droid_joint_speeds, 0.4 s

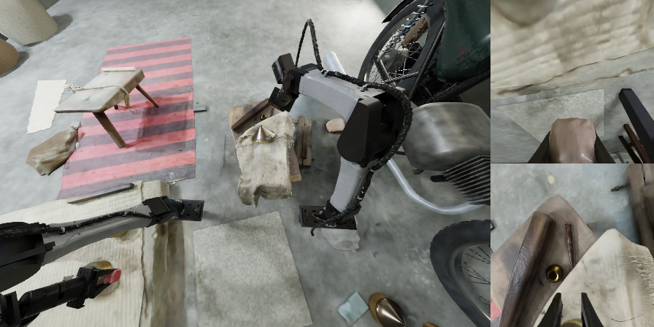R joints 26 120 103 -46 8 48, 471 -106 394, 46 7 -88, -34 -91 -25, 20. L joints 136 121 77 -58 -9 41, -247 514 257, 5 -26 -96, 100 7 4, 34. Camera -39 5 884, 40 4 -92, 5 -100 -3

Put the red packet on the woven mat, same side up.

[0.00, 0.00, 0.00, 0.00, 0.00, 0.00, 0.77, 0.18, 0.97, 1.05, -0.05, -0.06, -0.28, 1.00]
